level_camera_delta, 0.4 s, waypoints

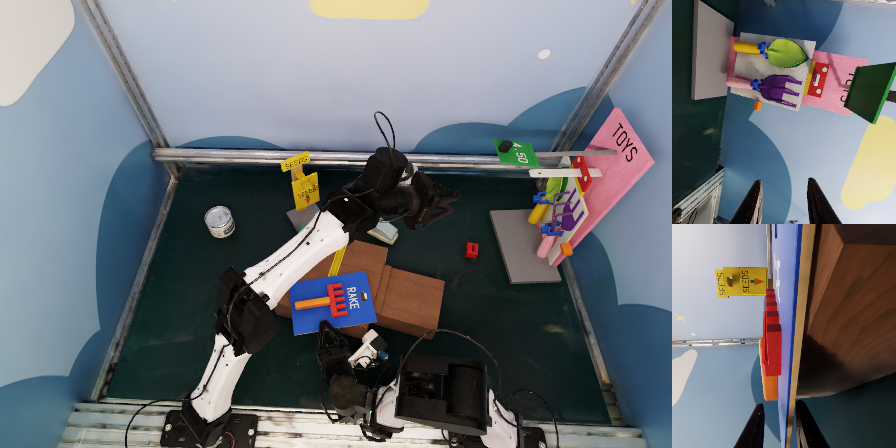R -35 872 308, -30 7 95, 2 100 -6, 20. L 223 645 489, 93 30 20, 26 -94 22, 33. Camera 963, -1 83 56, 100 1 0

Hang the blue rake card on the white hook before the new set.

R500497500500500502480 L500500500500500500501
